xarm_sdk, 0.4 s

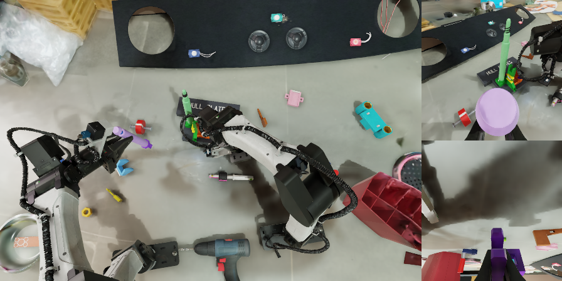R 282 -136 73, 1 -46 -89, 100 -1 1, 11. L 325 211 225, 58 -74 -35, -79 -62 0, 22. Camera 87 17 829, 30 -5 -95, -15 -99 0
right.set_servo_cartesian([281.5, -135.6, 73.3, 179.2, 27.2, 89.0])
right.set_gripper_position(104)
left.set_servo_cartesian([325.0, 211.4, 225.0, 179.4, -69.7, -51.4])
left.set_gripper_position(196)

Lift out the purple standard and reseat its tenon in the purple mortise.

right.set_servo_cartesian([283.3, -133.9, 78.7, 174.7, 26.7, 85.7])
right.set_gripper_position(0)
left.set_servo_cartesian([325.0, 211.3, 225.1, 179.4, -69.7, -51.4])
left.set_gripper_position(0)
